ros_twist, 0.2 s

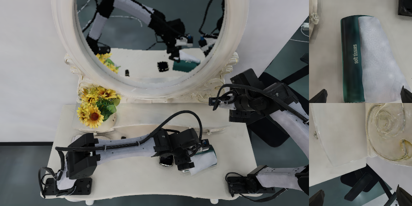R 273 -286 260, 43 -1 -90, 90 -6 43, 91. L 114 -121 113, 3 -53 -85, -99 -12 5, 91. Camera -91 37 928, 49 -2 -87, -1 -100 1

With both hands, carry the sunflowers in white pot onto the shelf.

right_twist: {linear: {x: 0.000, y: 0.000, z: 0.000}, angular: {x: 0.00, y: 0.00, z: 0.00}}
right_gripper: {position: 0.092}
left_twist: {linear: {x: 0.003, y: 0.268, z: 0.050}, angular: {x: -0.08, y: 0.06, z: -0.09}}
left_gripper: {position: 0.092}
